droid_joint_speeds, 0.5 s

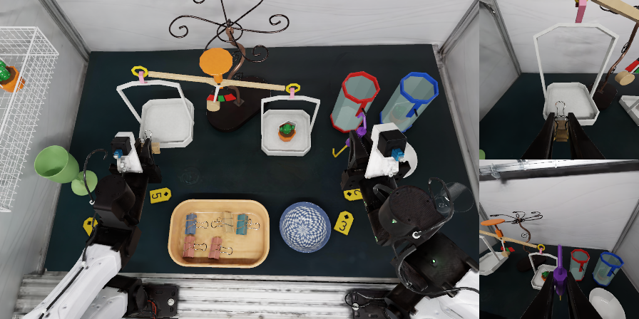R joints 40 45 39 1 32 3, 287 -178 320, 99 15 -8, 15 -99 0, 14. L joints -8 59 16 32 -8 -1, 342 280 184, 98 -1 -18, -1 -100 0, 17. Camera 9 0 876, 39 7 -92, 2 -100 -7

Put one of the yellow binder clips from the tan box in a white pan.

[0.00, 0.00, 0.00, 0.00, 0.00, 0.00, 1.00, 0.04, 0.45, 0.23, 0.21, 0.01, 0.02, 0.89]
